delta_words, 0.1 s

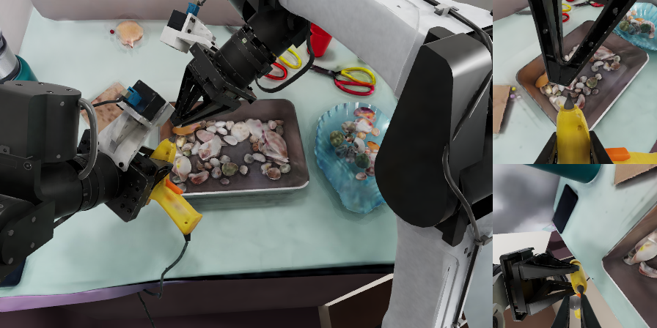R -55 380 280, -69 62 -38, 47 78 42, 12. L -88 421 232, 47 66 59, 77 1 -63, 30. Camera 558, 7 87 49, 100 -8 0

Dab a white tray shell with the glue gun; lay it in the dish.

R right 3 down 3 tipright 1 close 3 L right 1 up 8 away 8 tipaway 3 close 11
